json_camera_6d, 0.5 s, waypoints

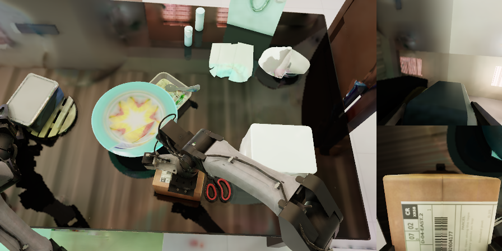R -22 143 846, -21 40 89, 18 -88 44, 80. L -566 -28 952, -13 -77 63, -2 -63 -78, 81. Camera 903, 2 -44 -90
{"right": {"position": [-0.022, 0.143, 0.846], "rotation": [-0.960, -0.253, -0.116, 0.179, -0.881, 0.437], "gripper": 0.080}, "left": {"position": [-0.566, -0.028, 0.952], "rotation": [-0.991, 0.110, -0.070, -0.015, -0.632, -0.775], "gripper": 0.081}}

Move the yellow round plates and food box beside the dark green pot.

{"right": {"position": [-0.016, 0.128, 0.812], "rotation": [-0.955, -0.261, -0.142, 0.179, -0.887, 0.426], "gripper": 0.068}, "left": {"position": [-0.559, -0.038, 0.914], "rotation": [-0.985, 0.149, -0.087, 0.002, -0.497, -0.868], "gripper": 0.041}}
